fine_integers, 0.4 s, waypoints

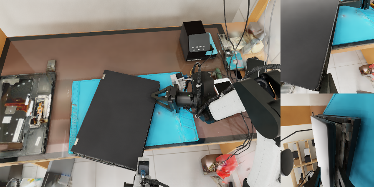R 352 -57 42, 27 90 -33, -12 -31 -94, 29. L 106 6 14, 87 -5 -50, -8 -100 -4, 0. Camera -3 13 718, 49 -2 -87, -4 -100 0
35226,-5737,4189,-18874,3050,-1815,2890,10622,588,1412,27088,-1426,15759,0

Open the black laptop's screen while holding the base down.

36093,-4918,3584,-18868,2946,-1996,2210,10835,730,1908,26972,-1207,15437,19
